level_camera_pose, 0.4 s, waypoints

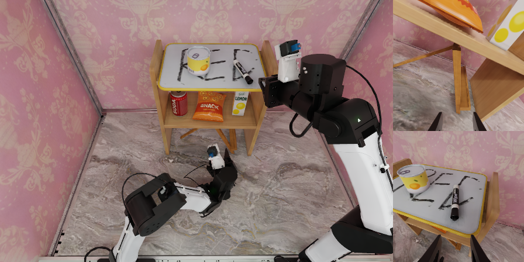R 191 379 487, -28 32 91, 95 -1 30, 36. L 99 740 496, 8 10 99, 90 -44 -3, 35. Camera 882, 0 77 63, 100 0 0
R548595372472532591595499530036 L525685374508510599590456497035

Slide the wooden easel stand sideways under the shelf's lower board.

done
